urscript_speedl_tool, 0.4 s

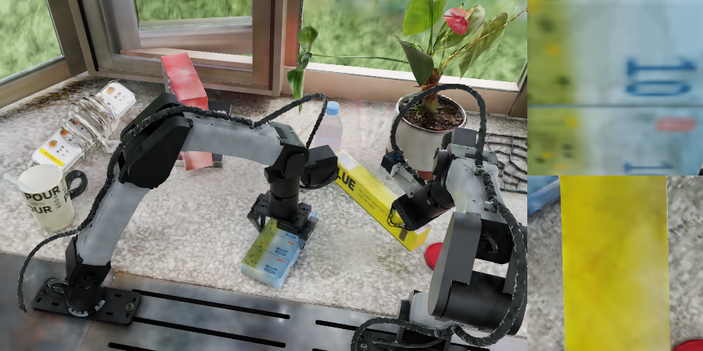R 280 709 637, -29 88 38, 82 2 58, 34. L 51 793 655, 0 100 -2, 89 -1 -46, 93. Camera 833, 1 68 73, 100 -2 0

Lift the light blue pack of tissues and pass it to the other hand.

speedl(in_tool([0.000, 0.000, 0.000, 0.00, 0.00, 0.00]), a=5) # right
rq_move(197) # right
speedl(in_tool([0.000, 0.000, 0.024, 0.01, 0.01, 0.00]), a=5) # left
rq_move(0) # left
